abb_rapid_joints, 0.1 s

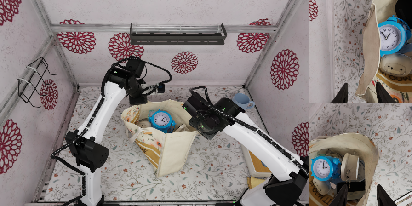R joints 42 90 99 -84 22 84, 269 -136 261, 45 -11 -89, -64 -73 -23, 46. L joints -24 114 131 -78 5 63, 411 104 281, 41 -27 -87, -91 -7 -40, 45. Camera -128 62 891, 64 -1 -77, -1 -100 0
T_ROB_R: MoveAbsJ [42.5,89.7,98.7,-84.2,21.6,84.3], vmax, fine, tool0;
T_ROB_R: g_MoveTo 45.5;
T_ROB_L: MoveAbsJ [-24.0,114.4,131.0,-78.0,4.7,63.3], vmax, fine, tool0;
T_ROB_L: g_MoveTo 44.7;

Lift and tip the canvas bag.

T_ROB_R: MoveAbsJ [34.8,90.6,108.5,-86.1,14.2,51.5], vmax, fine, tool0;
T_ROB_R: g_MoveTo 46.1;
T_ROB_L: MoveAbsJ [-28.2,106.1,132.7,-83.2,-5.6,26.2], vmax, fine, tool0;
T_ROB_L: g_MoveTo 46.1;
